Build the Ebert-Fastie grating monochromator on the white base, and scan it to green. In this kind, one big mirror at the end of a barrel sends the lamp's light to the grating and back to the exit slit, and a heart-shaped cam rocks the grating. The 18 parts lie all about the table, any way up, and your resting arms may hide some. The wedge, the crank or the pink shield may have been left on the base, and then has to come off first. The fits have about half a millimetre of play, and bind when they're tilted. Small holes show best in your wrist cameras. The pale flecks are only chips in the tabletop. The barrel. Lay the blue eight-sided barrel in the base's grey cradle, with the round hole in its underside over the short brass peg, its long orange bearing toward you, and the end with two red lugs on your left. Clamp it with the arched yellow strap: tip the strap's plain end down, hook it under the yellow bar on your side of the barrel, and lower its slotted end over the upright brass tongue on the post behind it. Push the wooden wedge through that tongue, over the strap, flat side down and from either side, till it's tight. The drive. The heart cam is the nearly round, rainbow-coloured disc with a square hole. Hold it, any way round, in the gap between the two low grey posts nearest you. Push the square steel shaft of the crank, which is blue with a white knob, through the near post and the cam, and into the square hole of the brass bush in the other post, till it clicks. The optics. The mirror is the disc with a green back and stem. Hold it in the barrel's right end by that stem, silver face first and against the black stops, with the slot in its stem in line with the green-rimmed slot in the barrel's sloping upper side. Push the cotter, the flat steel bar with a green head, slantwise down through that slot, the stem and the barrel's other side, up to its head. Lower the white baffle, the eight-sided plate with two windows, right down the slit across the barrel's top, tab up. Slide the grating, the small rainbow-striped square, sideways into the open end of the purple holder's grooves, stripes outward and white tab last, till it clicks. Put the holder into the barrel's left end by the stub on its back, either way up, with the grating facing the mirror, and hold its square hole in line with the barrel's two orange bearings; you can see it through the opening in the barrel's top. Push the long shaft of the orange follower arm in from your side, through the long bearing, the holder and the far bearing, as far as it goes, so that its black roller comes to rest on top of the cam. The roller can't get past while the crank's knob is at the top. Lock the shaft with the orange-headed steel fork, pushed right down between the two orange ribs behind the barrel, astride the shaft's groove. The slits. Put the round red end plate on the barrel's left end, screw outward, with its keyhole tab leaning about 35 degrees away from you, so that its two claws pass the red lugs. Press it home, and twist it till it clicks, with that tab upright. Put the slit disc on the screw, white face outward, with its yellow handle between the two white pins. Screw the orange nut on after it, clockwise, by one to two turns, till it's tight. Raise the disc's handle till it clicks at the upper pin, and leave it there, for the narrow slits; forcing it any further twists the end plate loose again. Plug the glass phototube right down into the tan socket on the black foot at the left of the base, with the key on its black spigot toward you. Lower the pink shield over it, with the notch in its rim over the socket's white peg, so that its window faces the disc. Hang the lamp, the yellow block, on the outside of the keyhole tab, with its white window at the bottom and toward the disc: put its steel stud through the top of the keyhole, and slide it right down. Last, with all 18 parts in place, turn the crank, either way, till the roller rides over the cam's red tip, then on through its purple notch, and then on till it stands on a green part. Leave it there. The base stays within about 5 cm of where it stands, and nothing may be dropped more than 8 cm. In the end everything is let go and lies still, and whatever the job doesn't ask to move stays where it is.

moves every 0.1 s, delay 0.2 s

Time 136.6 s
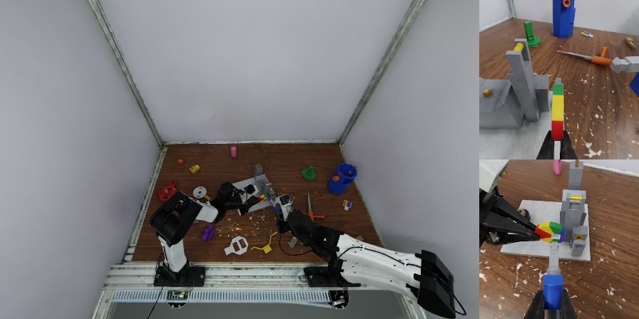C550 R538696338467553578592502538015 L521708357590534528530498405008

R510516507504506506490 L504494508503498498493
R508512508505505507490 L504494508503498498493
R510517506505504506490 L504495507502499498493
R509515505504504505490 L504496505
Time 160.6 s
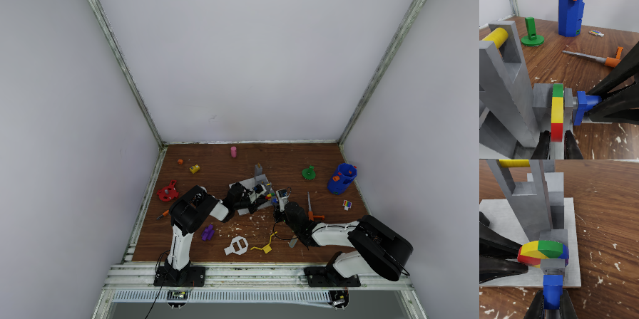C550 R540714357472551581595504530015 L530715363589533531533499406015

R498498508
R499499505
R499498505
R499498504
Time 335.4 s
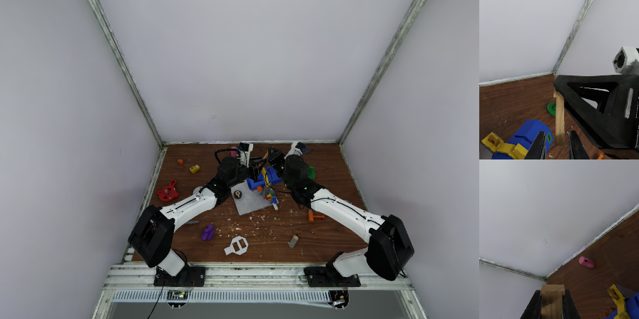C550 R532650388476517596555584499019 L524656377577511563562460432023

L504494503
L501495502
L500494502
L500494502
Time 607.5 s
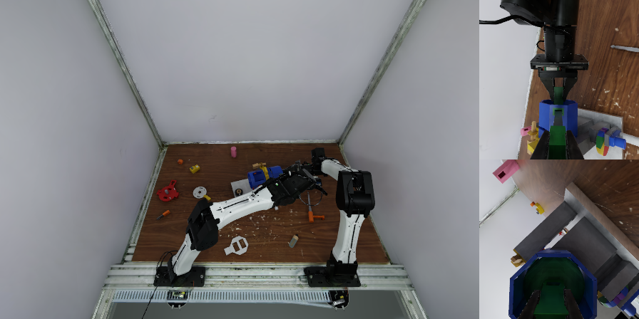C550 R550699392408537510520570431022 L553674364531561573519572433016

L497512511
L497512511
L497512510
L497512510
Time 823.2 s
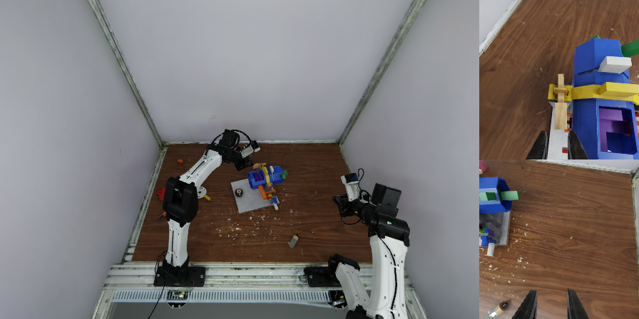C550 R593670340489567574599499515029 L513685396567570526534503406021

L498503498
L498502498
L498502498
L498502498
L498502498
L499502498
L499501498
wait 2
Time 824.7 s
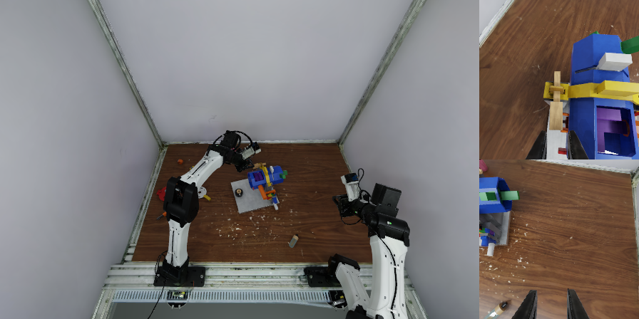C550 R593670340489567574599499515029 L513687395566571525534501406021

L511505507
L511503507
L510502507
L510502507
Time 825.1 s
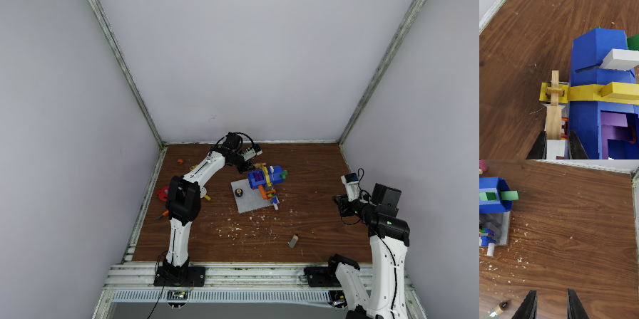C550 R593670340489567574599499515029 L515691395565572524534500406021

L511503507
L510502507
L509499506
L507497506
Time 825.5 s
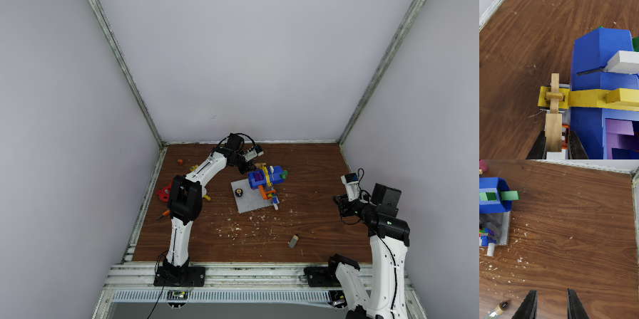C550 R593670340489567574599499515029 L516693396565572524534500406021

L506495505503500498500
L506495505503500498500
L506495505503501498500
L505495505
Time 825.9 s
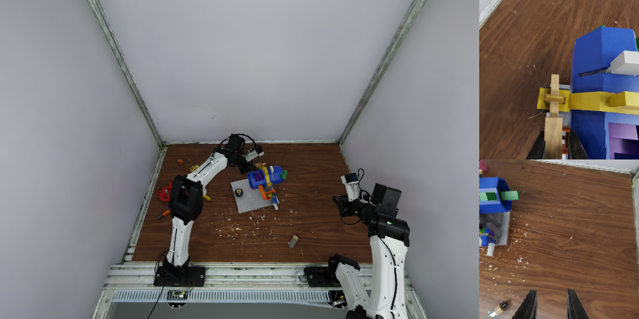C550 R593670340489567574599499515029 L517694396565572524534500406021

L505495505
L505496505
L505496505
L505496505
L505496505
L505495505
L505495504
L504494504
L503493503
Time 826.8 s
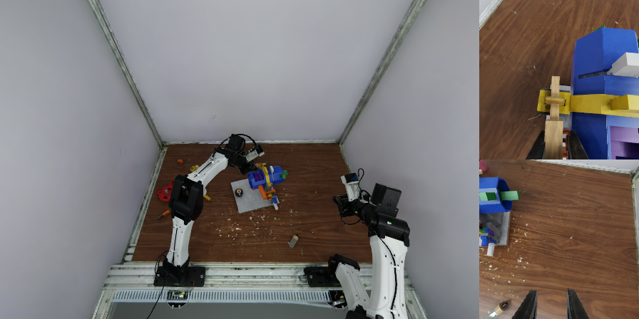C550 R593670340489567574599499515029 L517694396565572524534500406021

L503493503
L503494503
L503494503
L502494503
L502494503
L502494503
L502494503
L502494503
L502494503
L502494503
L502494503
L502496502
L501498501
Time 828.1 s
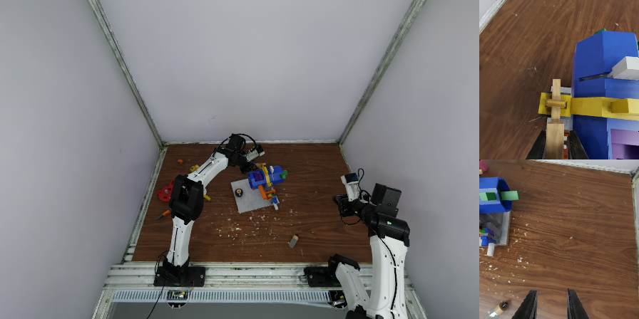C550 R593670340489567574599499515029 L518693397566571525534501406021

hold
L501500500500500500484
L500500500500500500484
L501500499499500500493
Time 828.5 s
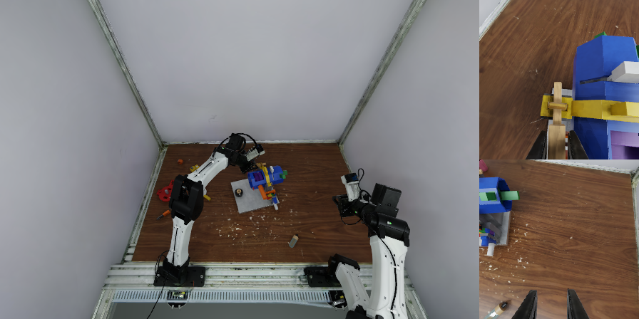C550 R593670340489567574599499515029 L518693397566571525534502406018

L501500500499500500493
L501500500500500500493
hold
hold
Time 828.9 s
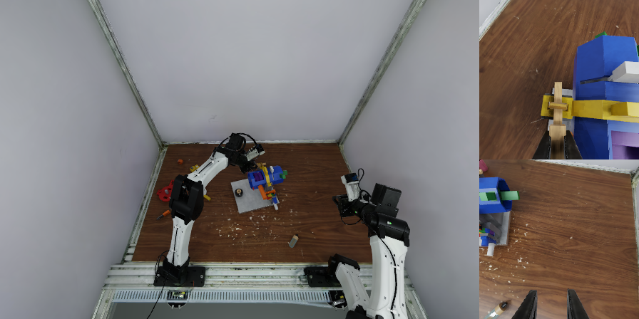C550 R593670340489567574599499515029 L518693397566571525534501406013

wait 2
L501500500500502500490
L500500500
L500499501500504500490
L500499501500505500490
L500499502501506499490
L500499502501506499490
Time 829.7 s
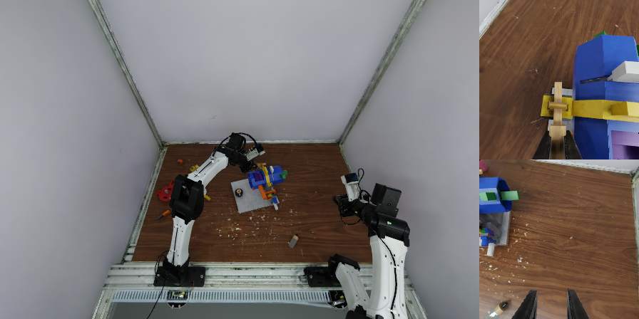C550 R593670340489567574599499515029 L518693397566571524533501406013

L500499502501506499490
L500499502501506500490
L500499502501506500490
L500499503502505499490
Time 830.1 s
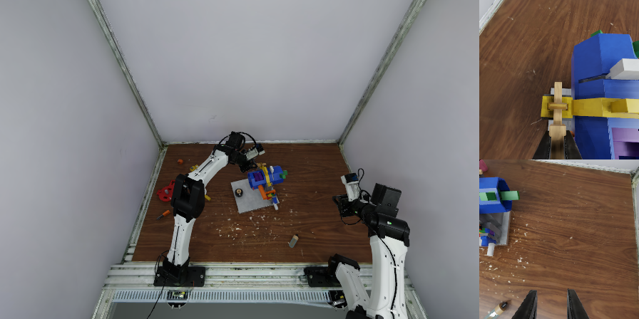C550 R593670340489567574599499515029 L518693398567571521529501404013

L500499502502504499490
L500499502502503499490
L500498502502502499490
L500498502
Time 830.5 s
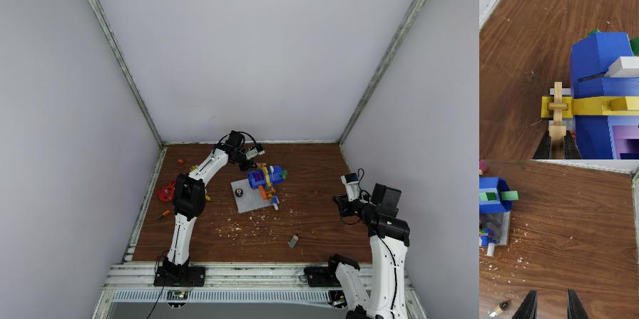C550 R593670340489567574599499515029 L518693398568571518526500403013

L500498502
L500499502
L500498502
L500498502
L500499502
L500499502
L500499502
L500498502
L500499502
L500498502
L500498502
L500499501501501500514
L500499500500500500512
L500499500500500500509
hold
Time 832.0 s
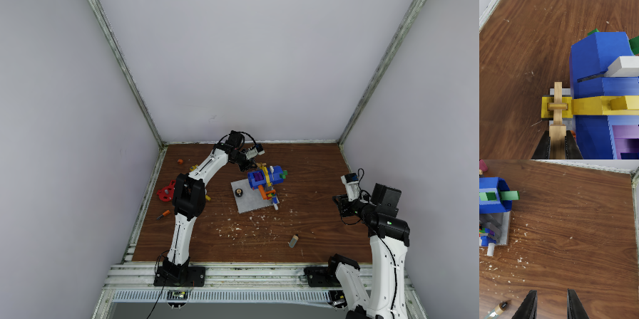C550 R593670340489567574599499515029 L518693398568571518525501403019

L499501498
L499501498
L499501498
L499501498
L499501498
L499502498
L499502498
L499502498
L499502498
L499502497
L498502497
L498503497
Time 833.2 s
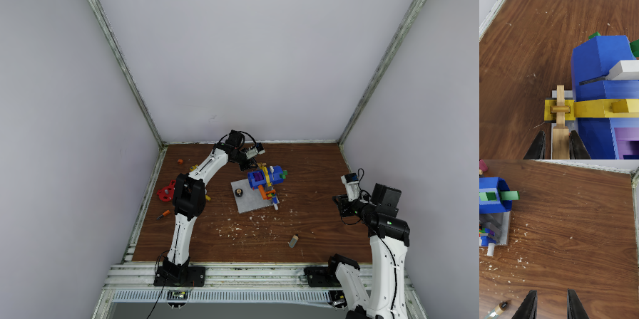C550 R593670340489567574599499515029 L519692399569570519524502403024

L498503497
L495494496
L491485495
L488476494
L485471492
L483461495502499502500
L481452498507498502500
L479443502515496503500
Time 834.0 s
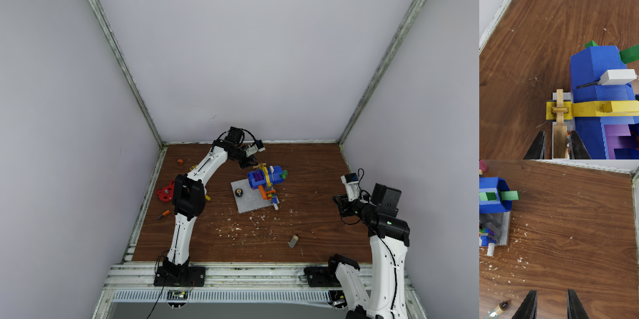C550 R593670340489567574599499515029 L518686399569570519524503403024

L476438505520495505500
L468433507523493507500
L462431511526491508500
L450435511525488510500
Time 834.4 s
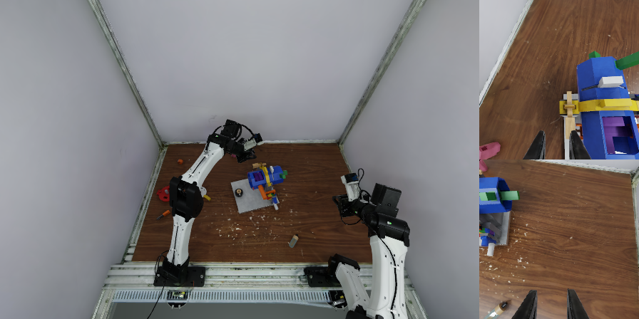C550 R593670340489567574599499515029 L515673401568567528524516404024

L442440511524486511500
L441450510521486512500
L442461508517486512500
L445470505514487512500
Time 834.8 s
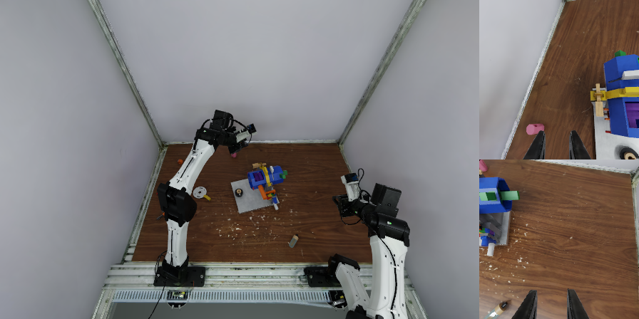C550 R593670340489567574599499515029 L504656405561563549530539413024

L459482502509490509500
L457487500507490509500
L453488499506489510500
L446486498506488511500
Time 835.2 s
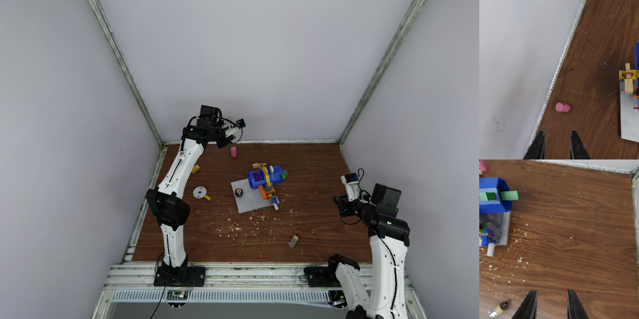C550 R593670340489567574599499515029 L491648407550561562533553422024

L456485497506490508500
L455490492504490509500
L454496490502490510500
L447498490501488511500
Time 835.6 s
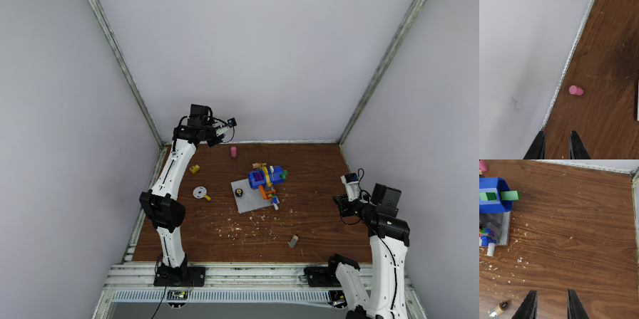C550 R593670340489567574599499515029 L479646409540561568535559427024

L455496492501490508500
L456500488499490508500
L456504485497491509500
L450508482496490510500
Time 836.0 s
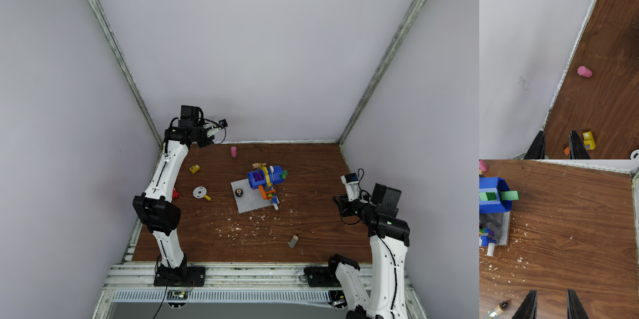C550 R593670340489567574599499515029 L467646409530563572535563430024

L458505484497491508500
L459507481496491508500
L459508480495491508500
L453512477493490509500
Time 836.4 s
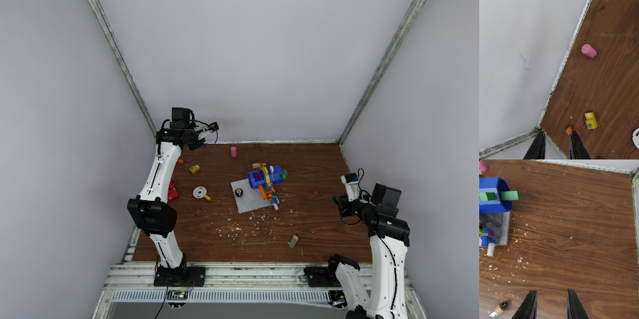C550 R593670340489567574599499515029 L455649407521567572536563431024

L460508480494491507500
L462511477493492507500
L463513474492492507500
L458518471490491508500
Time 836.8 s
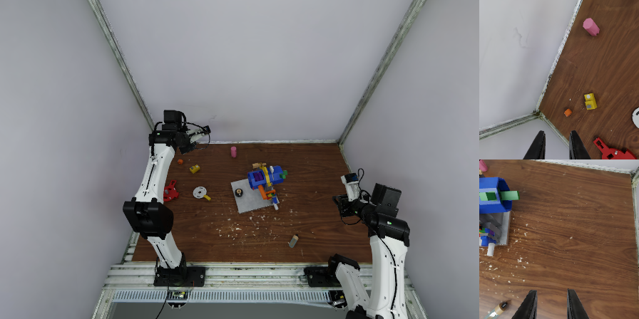C550 R593670340489567574599499515029 L445653404512571569537561430024

L464512475493492507500
L466513473492493506500
L466515470491493505500
L461518466489492506500
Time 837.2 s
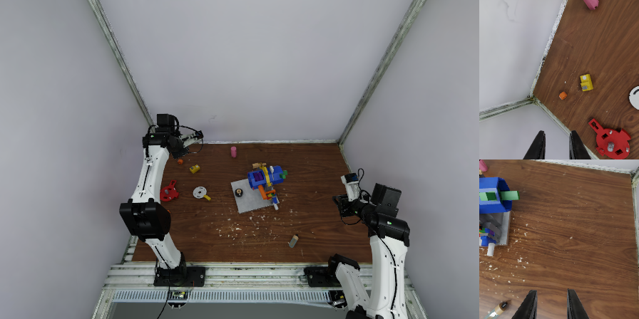C550 R593670340489567574599499515029 L435659400505577564538558428024

L468513471491493505500
L471514469491494505500
L472517466490494504500
L467522461487492504500
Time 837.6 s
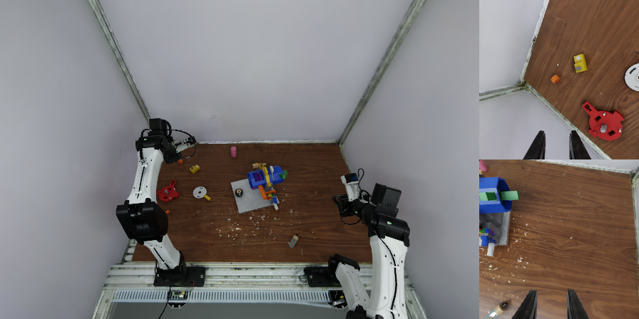C550 R593670340489567574599499515029 L426664395499582558540553425024

L473515467490493504500
L475516465489494503500
L476519462488494502500
L472522456486493502500
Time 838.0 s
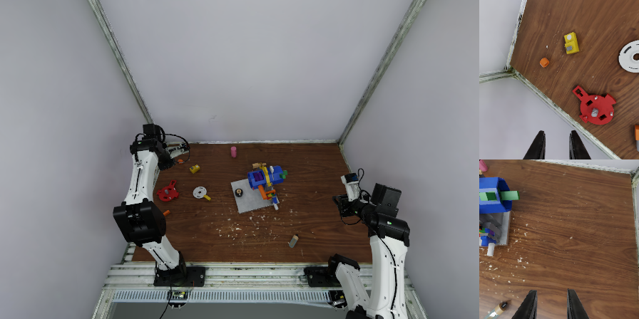C550 R593670340489567574599499515029 L418670389495587550543547423024

L478516463489494502500
L482517461489495501500
L483518459488495501500
L480523453486494500500
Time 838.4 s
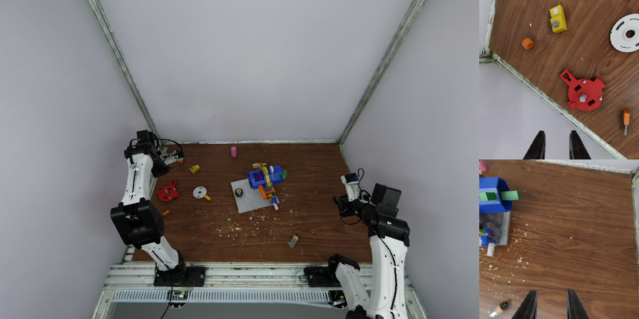C550 R593670340489567574599499515029 L411677382493591541547539421024

L484516461488495500500
L487518459488495500500
L488519457487495499500
L486526450485494498500
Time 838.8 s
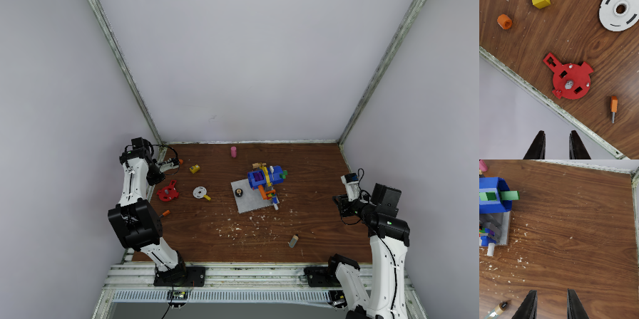C550 R593670340489567574599499515029 L405683374493595531550531419024

L489518458487495499500
L493518458487496498500
L495519456487496497500
L495526449485495496500
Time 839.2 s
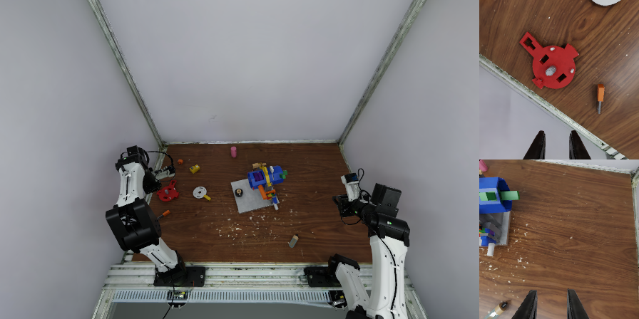C550 R593670340489567574599499515029 L401690365494598521555521419024

L496519457488495497500
L500519462490496497500
L503519466491497498500
L503523465491497497500
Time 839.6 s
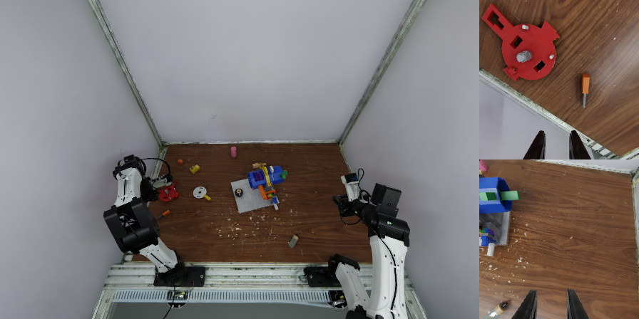C550 R593670340489567574599499515029 L399698356498599511559511420024

L502520468492497498500
L501514474494498499500
L501511480496498500500
L501510484497499500500
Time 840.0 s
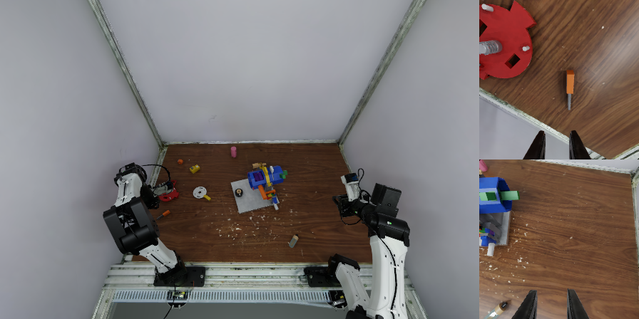C550 R593670340489567574599499515029 L399706350501600505560503420024

L502509486497499500500
L502509486497499500500
L502509486497499500500
L503510485496499500500
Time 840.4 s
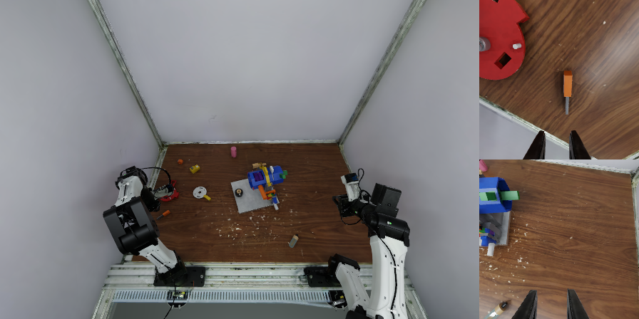C550 R593670340489567574599499515029 L399709349501600505561503420024

L503510485496499500500
L503508485496498500500
L503506485495498499500
L503504485495498499500
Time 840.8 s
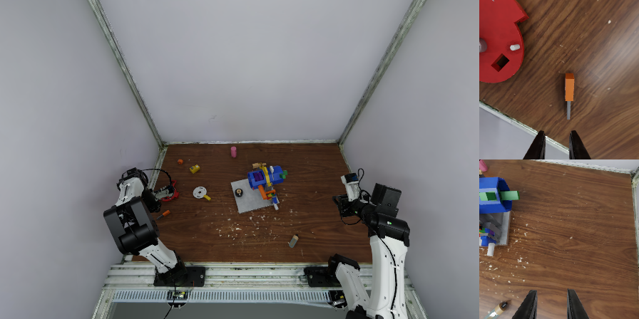C550 R593670340489567574599499515029 L399712349500600506560504420024

L503503485495498499500
L503503485495498499500
L504503484495498499500
L504503484495498499500
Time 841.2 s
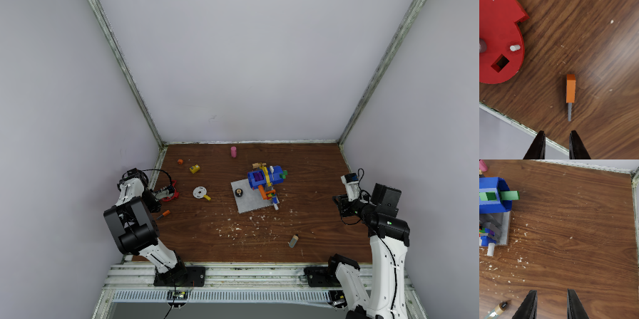C550 R593670340489567574599499515029 L399712349500600506560505420024

L504503484494498499500
L504503483494498499500
L504503483494499499500
L504503483494499499500
L504503483494498499500
L504503483494498499500
L504503483494498499500
L504503483494499499500
L504503483494499499500
L504502484495499499500
L503502485495498499500
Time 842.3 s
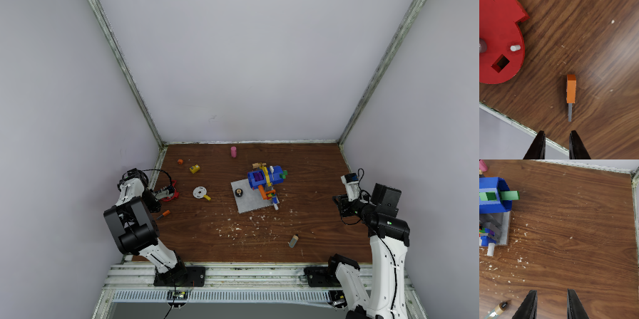C550 R593670340489567574599499515029 L399712349500600507560505420024

L503502485495498499500
L503501485495499499500
L503501485495499499500
L503501486495499499500
L503501486495499499500
L503501486495498499500
L503501485495498499500
L503501486495499499500
L503501485495499499500
L503501485495499499500
L503502486495498499500
L503502485495498499500
L503502485495499499500
L503502485495499499500
L503502486495499499500
L503502486495498499500
L503502486495498499500
L503502486495499499500
L503502486495499499500
L503502486495499499500
L503502486495498499500
L503502486495498499500
L503502486495499499500
L503502486495499499500
L503502486495499499500
L503502486495498499500
L503502486495498499500
L503502486495498499500
L503502486495499499500
L503502486495499499500
L502501487496499499500
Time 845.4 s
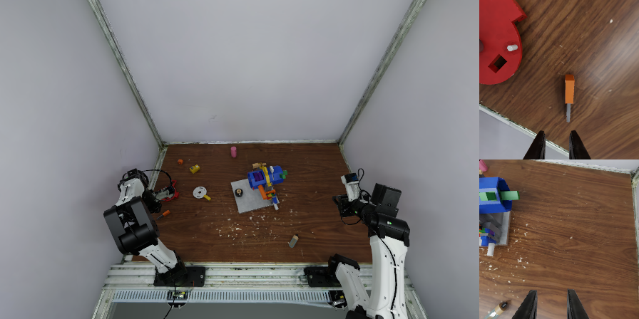C550 R593670340489567574599499515029 L399713349500600506560504420024

L502501488496499499500
L502501489496499500500
L502500489496499500500
L502500489496499500500
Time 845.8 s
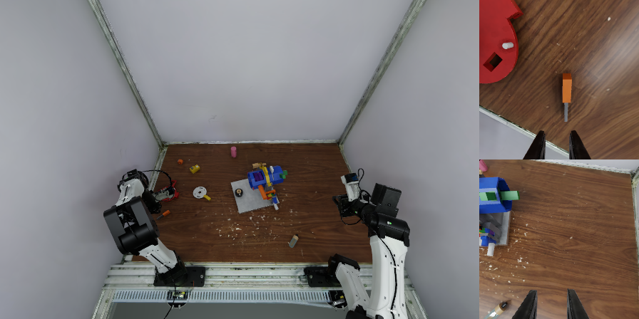C550 R593670340489567574599499515029 L399713348501600505561504421024

L503500490497499499500
L503500490497499499500
L503500490497499499500
L503500490497499499500
L503500490497499499500
L502500491
L501498494
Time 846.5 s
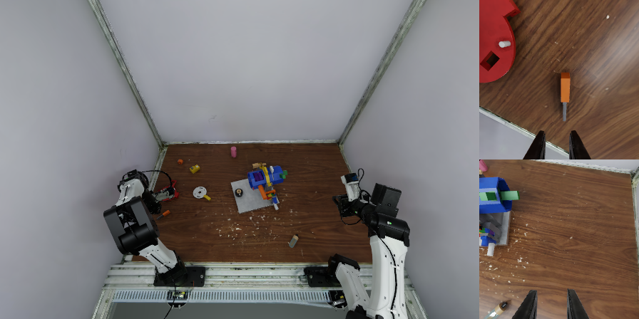C550 R593670340489567574599499515029 L399713347501600504561502421024

L500497497
L500497499
L499497499
L499497500
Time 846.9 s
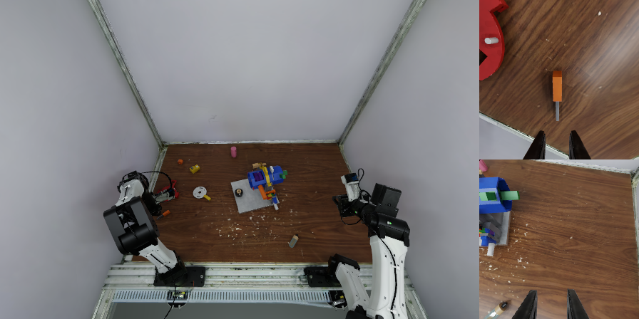C550 R593670340489567574599499515029 L400714345502600502561500421024

L499497500
L499497500
L499497500
L499497500
L499497500
L500497500
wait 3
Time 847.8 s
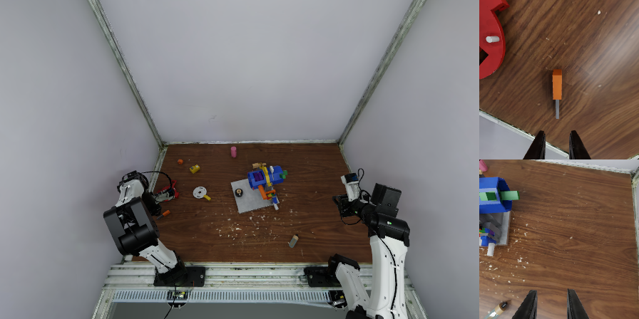C550 R593670340489567574599499515029 L400713345501600502561501421024

hold
L500509500
L499516501
L499523501
L497525504
L496522505
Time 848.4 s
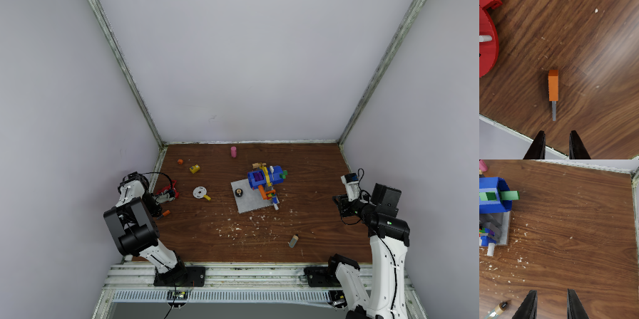C550 R593670340489567574599499515029 L400715344502600501561500421024

L496520505
L496518505
L497518505
L498519504
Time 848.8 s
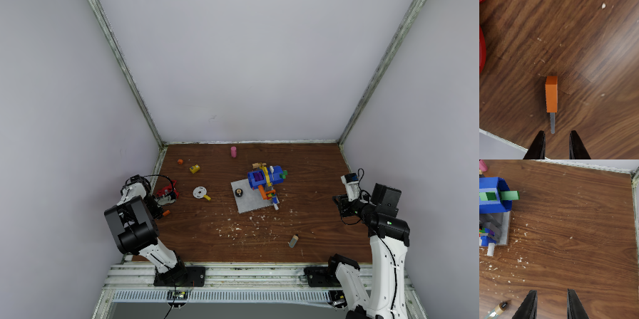C550 R593670340489567574599499515029 L400719344501600502561501421024

L498517503
L498516503
L498516503
L498515503
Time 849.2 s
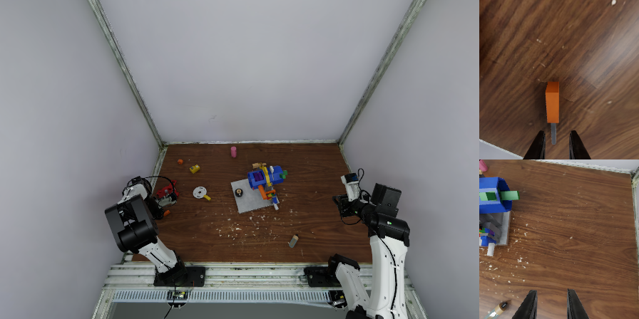C550 R593670340489567574599499515029 L400722345501600502561501421024

L499513502
L498510502
L499509502
L499509501
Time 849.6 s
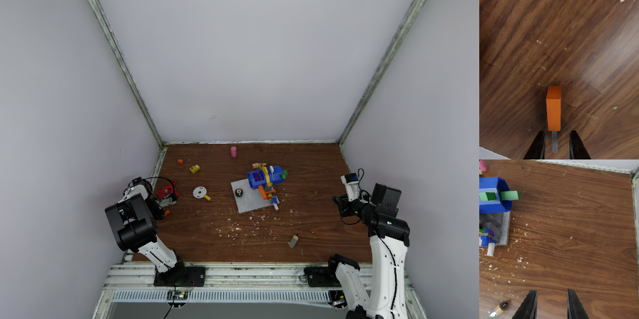C550 R593670340489567574599499515029 L400724345501600503561501421024

L499509501
L499509501
L500509501
L500509501
L499509500
L499509500
L500509500
L500509501
L500509501
L499509501
L499509501
L499509501
L499509501
L500509501
L500507500
L500504500
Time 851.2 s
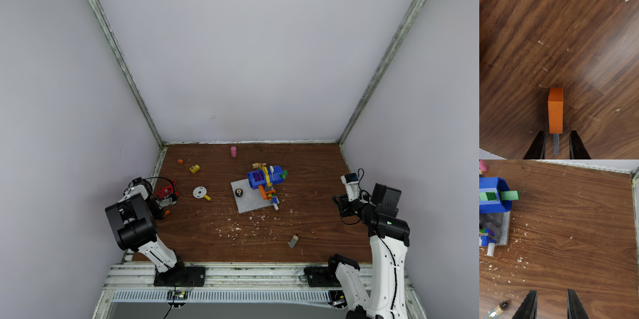C550 R593670340489567574599499515029 L400725345501600503561501421024

L499502501
hold
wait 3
L500501500500499500476
L500501500500499500476
